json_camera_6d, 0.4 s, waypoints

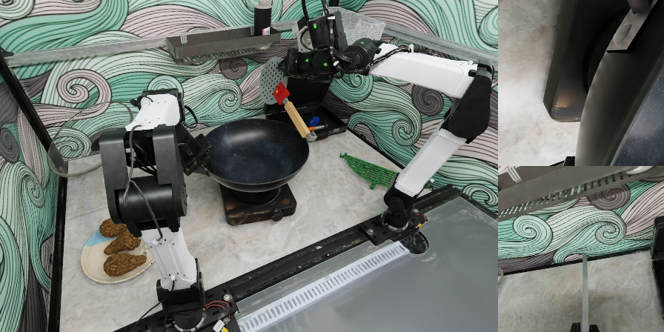R 97 -287 804, -54 -21 81, 84 -4 55, 4. L -109 14 744, 39 55 74, 77 -64 7, 5. Camera 665, -1 -77 -64
{"right": {"position": [0.097, -0.287, 0.804], "rotation": [0.084, -0.976, -0.199, 0.837, -0.039, 0.546], "gripper": 0.004}, "left": {"position": [-0.109, 0.014, 0.744], "rotation": [-0.508, -0.540, 0.671, 0.769, -0.635, 0.071], "gripper": 0.005}}

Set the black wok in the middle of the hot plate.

{"right": {"position": [0.097, -0.287, 0.804], "rotation": [0.075, -0.978, -0.194, 0.837, -0.044, 0.545], "gripper": 0.000}, "left": {"position": [-0.111, 0.033, 0.761], "rotation": [-0.505, -0.543, 0.671, 0.771, -0.633, 0.068], "gripper": 0.000}}
